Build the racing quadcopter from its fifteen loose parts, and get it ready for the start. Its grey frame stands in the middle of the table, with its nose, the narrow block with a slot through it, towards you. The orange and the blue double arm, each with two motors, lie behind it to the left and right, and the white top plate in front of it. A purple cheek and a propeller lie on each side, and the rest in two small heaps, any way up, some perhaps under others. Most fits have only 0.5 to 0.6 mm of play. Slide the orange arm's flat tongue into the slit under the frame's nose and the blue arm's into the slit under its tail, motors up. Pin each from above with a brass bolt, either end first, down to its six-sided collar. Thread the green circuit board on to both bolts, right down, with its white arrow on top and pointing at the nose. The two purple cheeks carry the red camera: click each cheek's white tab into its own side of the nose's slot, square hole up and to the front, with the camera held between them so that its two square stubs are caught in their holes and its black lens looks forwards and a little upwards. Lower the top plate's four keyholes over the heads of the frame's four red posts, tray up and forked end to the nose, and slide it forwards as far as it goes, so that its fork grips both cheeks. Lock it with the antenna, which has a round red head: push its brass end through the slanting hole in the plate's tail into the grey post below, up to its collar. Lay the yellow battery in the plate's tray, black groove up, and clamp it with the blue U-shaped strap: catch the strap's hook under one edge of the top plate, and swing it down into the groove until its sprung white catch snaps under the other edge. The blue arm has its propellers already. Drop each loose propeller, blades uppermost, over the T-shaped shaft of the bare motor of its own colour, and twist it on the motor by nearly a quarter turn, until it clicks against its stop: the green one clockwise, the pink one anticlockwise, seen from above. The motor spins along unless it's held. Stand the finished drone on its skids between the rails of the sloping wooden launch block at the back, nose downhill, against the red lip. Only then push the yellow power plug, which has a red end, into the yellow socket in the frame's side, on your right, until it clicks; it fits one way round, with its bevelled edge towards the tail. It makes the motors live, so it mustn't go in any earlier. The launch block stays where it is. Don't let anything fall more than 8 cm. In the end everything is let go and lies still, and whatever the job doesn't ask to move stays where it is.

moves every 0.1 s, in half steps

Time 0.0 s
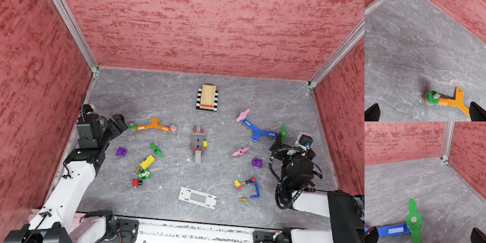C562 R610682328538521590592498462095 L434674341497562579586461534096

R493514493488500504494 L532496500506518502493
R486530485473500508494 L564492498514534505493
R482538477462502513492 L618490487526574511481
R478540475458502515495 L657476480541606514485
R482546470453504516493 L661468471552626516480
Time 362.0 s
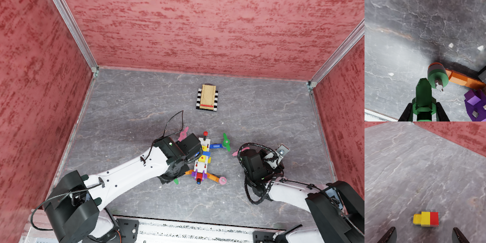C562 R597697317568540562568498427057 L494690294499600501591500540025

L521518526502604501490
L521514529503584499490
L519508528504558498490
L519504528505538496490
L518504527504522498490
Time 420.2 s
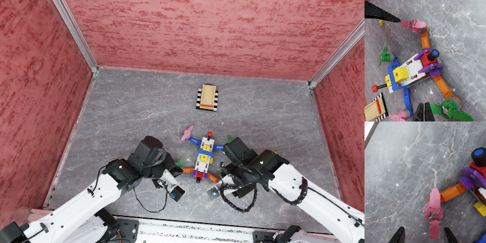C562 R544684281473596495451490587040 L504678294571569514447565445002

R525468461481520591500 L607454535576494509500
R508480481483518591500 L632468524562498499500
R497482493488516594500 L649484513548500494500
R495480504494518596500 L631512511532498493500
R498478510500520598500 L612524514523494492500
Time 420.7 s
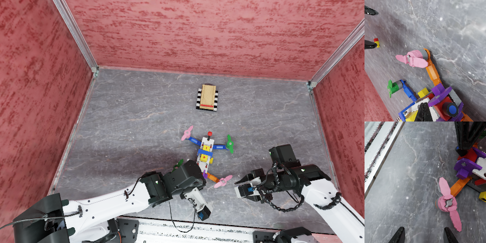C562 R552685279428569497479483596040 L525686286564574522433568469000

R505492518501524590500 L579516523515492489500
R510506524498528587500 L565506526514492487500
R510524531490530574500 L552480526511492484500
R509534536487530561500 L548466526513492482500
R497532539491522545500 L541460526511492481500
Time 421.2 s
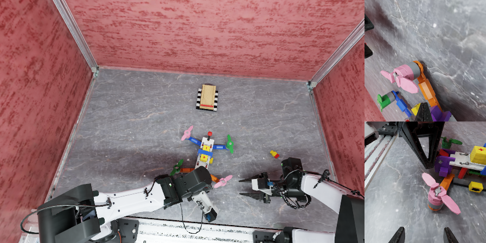C562 R555693282406534509507494600040 L529693286561575523431566469000

R490528539494514533500 L538462526513492482500
R483516535500508522500 L535466524511494484500
R482510534500504517500 L535466524511494484500
R476506513495500514500 L531470519509494484500
R476506500491498513500 L523476513506496487500
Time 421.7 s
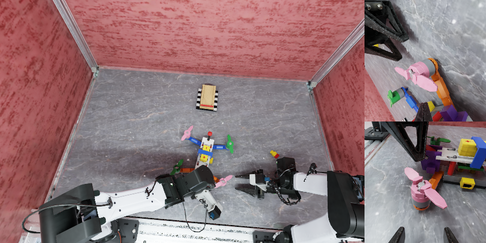C562 R553698287404526512511494599040 L533690289565571528436570470000

R481502492490498510500 L514486507503498492500
R487496494490500510500 L507494505
R492492497493500510500
R493492495492500509500
R492492494492500509500
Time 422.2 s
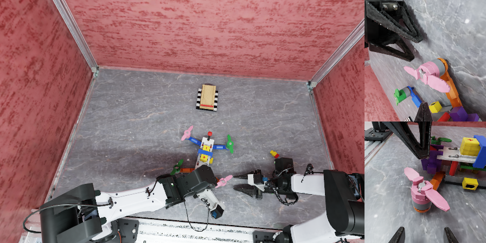C562 R552699287404525512511495599040 L534688290567569529438573471000

R493492493492500509500 L497502501
R493494493493500507500 L497502501
R496496495495500504500
R497498498 L497502498
L498502496
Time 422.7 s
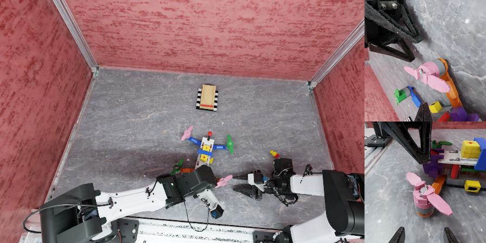C562 R551698286403522511511499599040 L534688290567569529438573471000

L498502496
L497502498
L498502499
R484502513504502501500 L498508499
R472502522509502501500 L501514498
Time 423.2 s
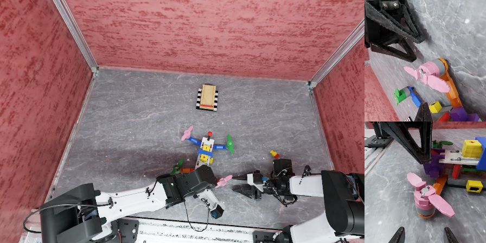C562 R550699285403522510511501599040 L534689290567569529438573471000

R471500528510504500500 L501514498502502501500
R473494539513506499500 L503518499
R476496542513508499500 L503516499
R478500536511510498500 L502518501
R488502535511512495500 L500516500
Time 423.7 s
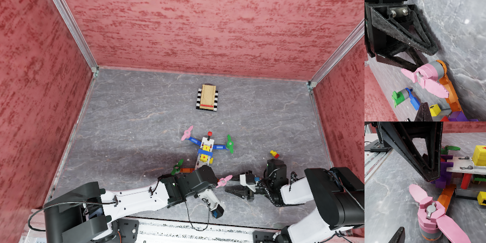C562 R543699285402519508509501600040 L535690290567569529438573471000

R494500533511510495500 L496518499
R495502528509508494500 L492520497
R495510518505506493500 L490524498
R492516512503506492500 L490526498
R493516510503506492500 L491526496499502504500
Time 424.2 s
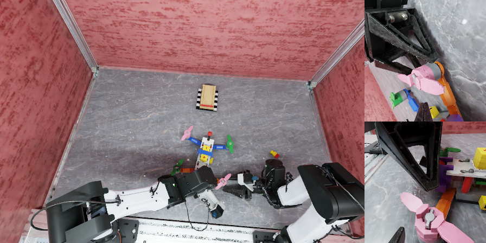C562 R541699286402518508508502600040 L535692290567569529438573471000

R496514512506506492500 L492522497
R500510517506508492474 L493516495
R501510516505508493474 L495514497
R503510514503506492485 L495512497
R503510514503506492489 L495512497
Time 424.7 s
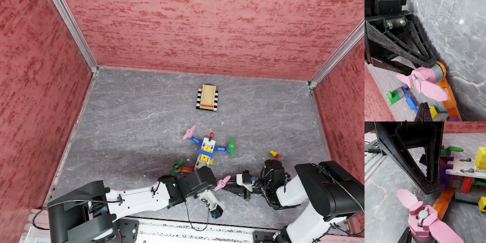C562 R541700286402519508508501600027 L535693290566569529437572471000

R504510512503506492489 L495512497
R504510512502506494489 L495512497
R504508512502506494490 L495510497
R504508512502506494490 L497504498
R504508512502506494490
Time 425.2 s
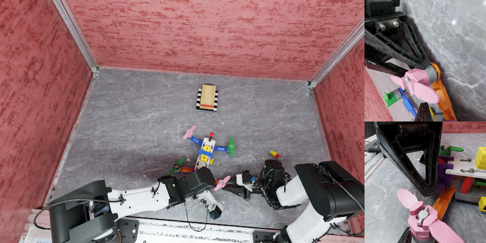C562 R541700286402519508508501600027 L534695289566570528436571471000

R502508511502506494490
R502506511501506496490
R502506511501506496490
R502506511501506496490
R503506509501506496490
R502506508501504496490
R502506508502504497490
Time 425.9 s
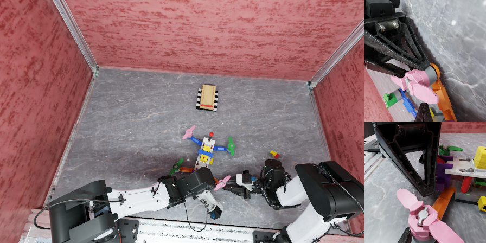C562 R541700286402519509509500600027 L534695289566570528436572471000

R502506508502504497490
R502506508
R501506506
R501506506
R502506504
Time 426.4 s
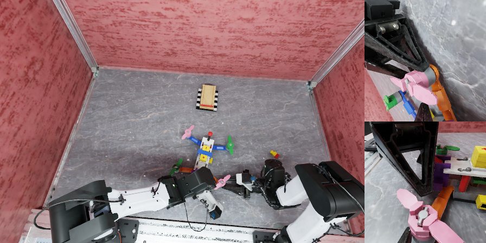C562 R541700287402519510510499600027 L534695289566570528436572471000

R502506501
R502506501
R502506501
R502506501
R502506501
R502506501
R502506501
R502506501
R502506501
R502506501 L501500491
R502506501 L503500482500498500500
R502506501 L504500476500496500500
R502506501 L508496474501494498500
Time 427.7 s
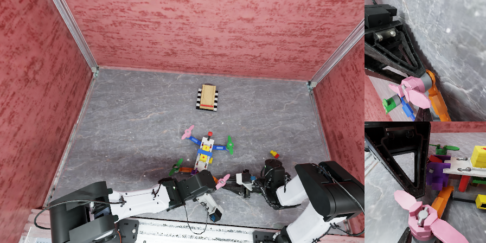C562 R541700287402519510510500600027 L534695286566570527435571472000

R502506501 L512494479501492498500
R502506501 L515494481501492498500
R502506501 L520494485501492498500
R502506501 L525494488501494498500
R502506501 L522494496501494498500
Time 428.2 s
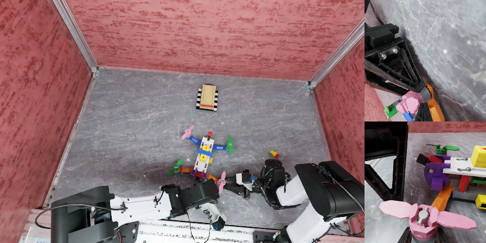C562 R541700287402519510510500600027 L536695281566570527436571471000

R502506501 L526494501
R502506501 L528496502
R502506501 L530496502
R502506501 L527496504
R502506501 L525496505503496499500
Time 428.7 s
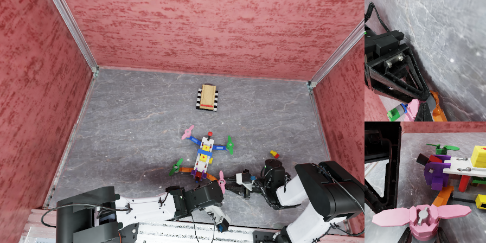C562 R541700287402519510510500600027 L540695280566570527436572471000

R502506501 L525496505
R502506501 L528496505
R502506501 L525496505
R500506500 L521494508
R502506501 L519492508
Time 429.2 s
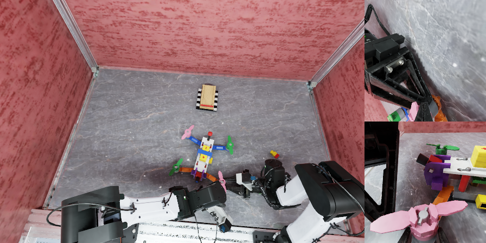C562 R541700287402519510510500599027 L541696280565571527435571471000

R502506501 L519492508
R500506500 L517492507
R500506500 L517492507
R502506501 L517490507
R500506500 L515488506
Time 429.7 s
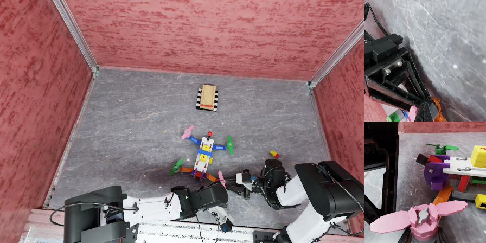C562 R541700287402519510510500599027 L542696280564572528434570471000

R500506500 L514486505502500494500
R501506498 L511484505502500494500
R501506498 L512484504502502494500
R501506498 L512484504502502494500
R501506498 L512486504502502494500
R501506498 L512486504503502492500
R501506498 L510486502502502494500
R501506498 L512486501502502494500
R501506498 L512486501502502494500
R501506498 L512488501502502494500
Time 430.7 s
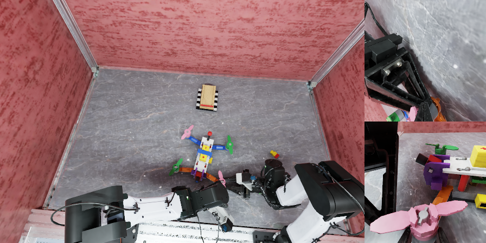C562 R541700287402519510510500599027 L542696280563572529434569471000

R501506498 L510488502500500493500
R501506498 L512488501500500493500
R501506498 L512488501500500493500
R501506498 L510488500500500493500
R501506498 L509488501500500493500
R501506498 L509488501500500493500
R501506498 L509488501500500493500
R501506498 L510488500500500493500
R501506498 L510488500502500494500
R501506498 L509490501
R501506498 L509490501
R501506498 L508488503
R501506498 L508490503
R501506498 L508490503
R501506498 L508490503
R501506498 L491492506501502496500
R501506498 L474496509499502497500
R501506498 L462488503499504502500
R501506498 L448480498499504509500
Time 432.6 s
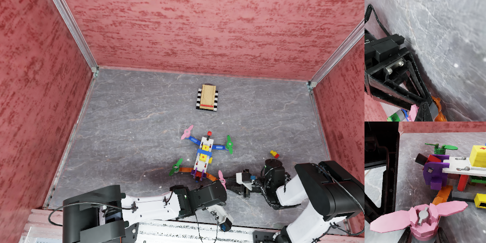C562 R541700287402519510511500599027 L541695280565571526435570471000

R499506497499500497518 L448456501497494505500
R501506496499500497518 L453438504494486498500
R500502493500498500513 L459424530481456482514
R495486479500488510500 L447454551463432479511
R493482478502488511500 L420516569442404479525
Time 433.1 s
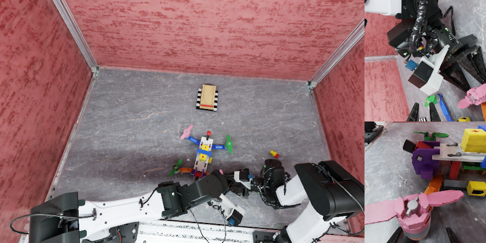C562 R542703290405526516517499599043 L544667286580548536468585458015

R493482478501488513500 L403556574428388474516
R512484462495486511500 L392590564418378470523
R530486446490484510500 L384616551412374468515
R550474449489488512500 L385628542411374470522
R557466457488494511500 L386632538413372471514
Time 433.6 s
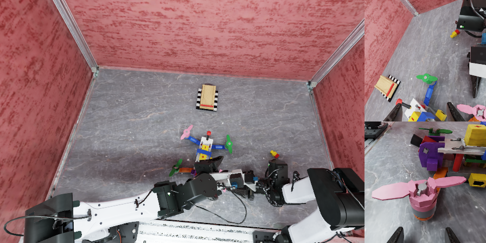C562 R548703288405528514515499599043 L537663298566540564541551425051

R549466464481496506500 L398634534417380476522
R543466466476500503500 L406632534422384482515
R562474494470516487500 L418616538432400489513
R583490521463532469500 L421606540441412493505
R616490547470554448500 L419608546454430507500
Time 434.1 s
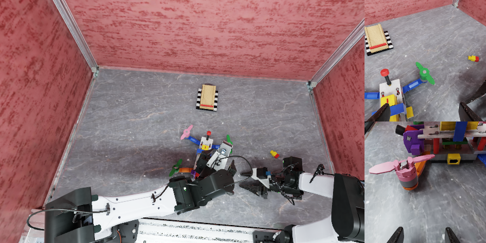C562 R562701292411540522526504597043 L537665306547547574586492450074

R639486563478570434500 L414614557463442518500
R645480562484578428500 L405636539471458538500
R643480560487580428500 L401650516474472552500
R626480561490568437495 L407642494477484557500
R617474567498558447495 L410626486482490558500
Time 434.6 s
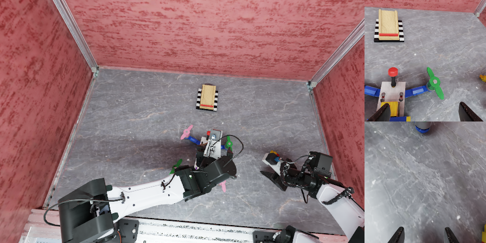C562 R585698303453574549560487579040 L536670315539551577592478468074

R608476572503544461500 L412614483482492558500
R601478572505536472500 L412614483483494559500
R579494555503526485500 L412614483483494559500
R561504538501520496500 L412614483483494559500
R537498523503514499500 L416608481485494557500
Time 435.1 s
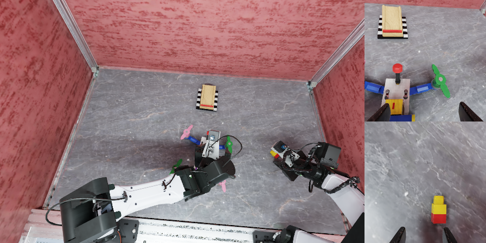C562 R600700311473581552570480568039 L533674315535553577594482470074

R522488520507508500500 L424590479486496551500
R514478522510506500500 L439564482488498542500
R511476522510504500500 L453542484490500532500
R511478520509504501500 L463532487492500526500
R511478520509504501500 L468526487492500521500
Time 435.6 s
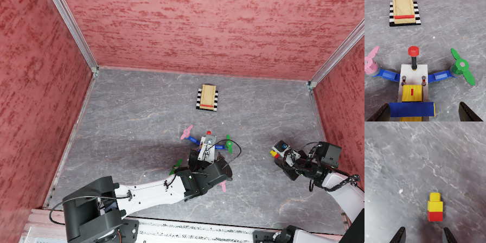C562 R601700312475581552571479567039 L528681314526560576596494472074

R507480517508504503500 L474522489492500519500
R502486511506502502500 L480518491494502515500
R498490506 L486512493496502509500
R496494502 L493504495
R496494502
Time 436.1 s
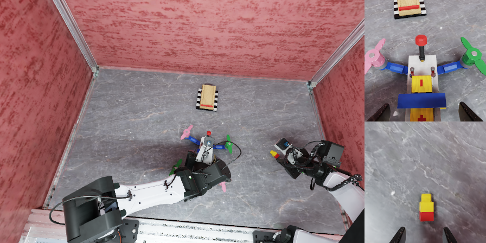C562 R603698314476580554572477565039 L524684313521564574596501472074

R496494502
R497496501 L503496499
R497496501 L504494501
L504494501
L503496499
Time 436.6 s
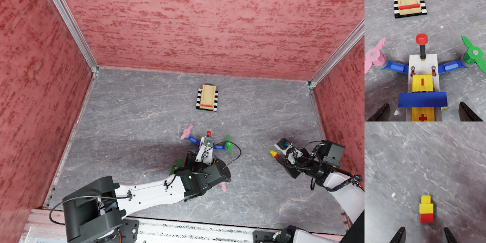C562 R602698314475580555572477565039 L524684313521564574596501472074

L503496499
L503496499
L504494501
L504494501
R499516504 L504494501
R499526512 L504494501
R500534514 L502494501
R497534508 L502496501
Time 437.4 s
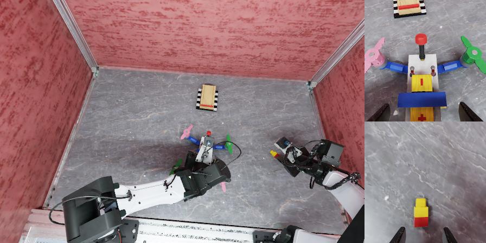C562 R603699316476579557572476565039 L524684313522564574596500472074

R496526499 L502496501
R495518497
R494524498
R494532498
R492534497493502503500
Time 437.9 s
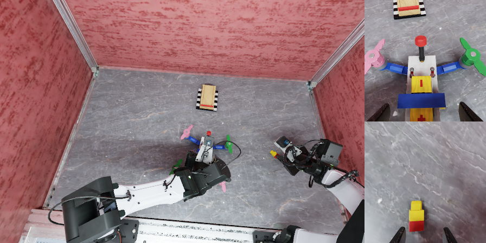C562 R604700318476578558572475564039 L525684313522563574596500472074

R492536497493500503500
R490534498
R489534495494500501492
R488532492494500501492
R490530490493500503491
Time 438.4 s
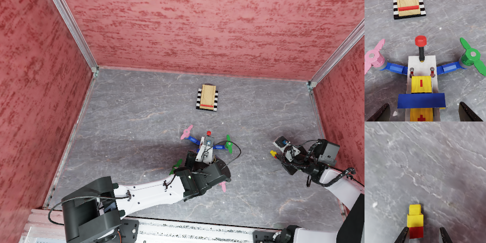C562 R604702319476578558573474564030 L525684313522563574596500472074

R490530490492500502495
R491528489492500502500
R491526489492500502500
R489526488492500502500
R489526488492500502500
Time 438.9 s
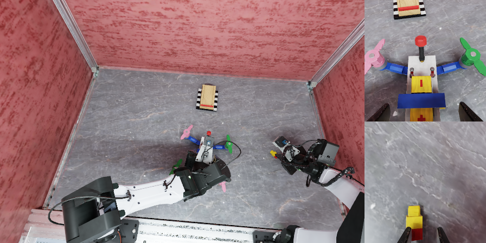C562 R603703319476577559573474564027 L525684313522563574596500472074

R490526486492500502500
R492522487492500502500
R495520487492500502500
R494520484490500500500
R495520482490500500500
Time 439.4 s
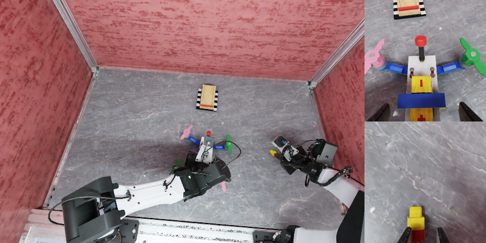C562 R603703320476577559572474564027 L525684313522563574596500472074

R495520482490500500500
R495520482489500502500
R495520482489500502500
R495520482489500502500
R495520482490500500500
R496520481489500502500
R496520481489500502495
R496520481489500502495
R498520482490502500495
R500518483488502499495
